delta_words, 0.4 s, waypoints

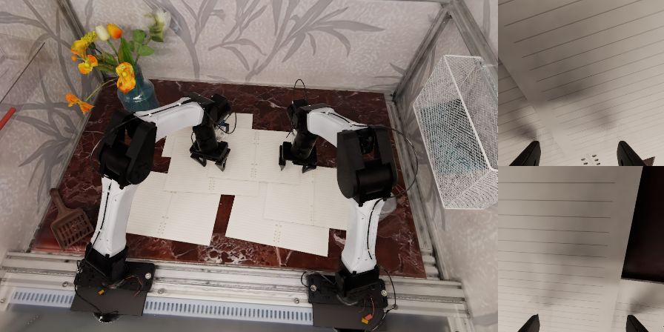R 156 832 513, -11 99 -3, 99 10 -7, 68. L -97 830 520, 11 99 -12, 92 -15 -35, 62. Camera 860, 2 85 53, 100 -2 0

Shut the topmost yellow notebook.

R right 1 down 6 away 3 tipaway 1 close 1 L down 6 away 7 tipaway 2 ccw 1 tipright 1 close 1
